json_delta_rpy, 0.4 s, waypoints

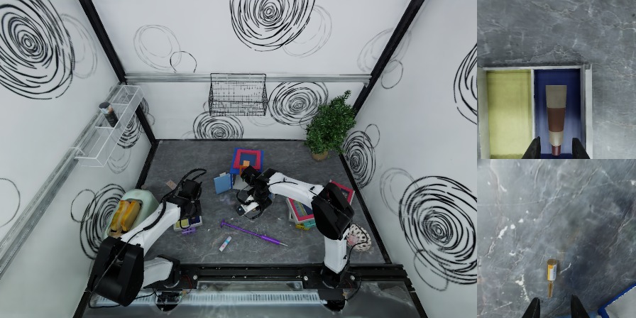R 286 -35 51, 9 6 -99, 81 57 11, 27. L 254 262 63, 32 10 -94, 26 -97 -1, 25. Camera -126 52 888, 64 0 -77, 0 -100 1

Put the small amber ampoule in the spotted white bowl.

{"right": {"position": {"x": 0.7, "y": 0.7, "z": -32.3}, "rotation": {"roll": 0.2, "pitch": 0.2, "yaw": -3.2}}, "left": {"position": {"x": -0.2, "y": 0.1, "z": -0.1}}}
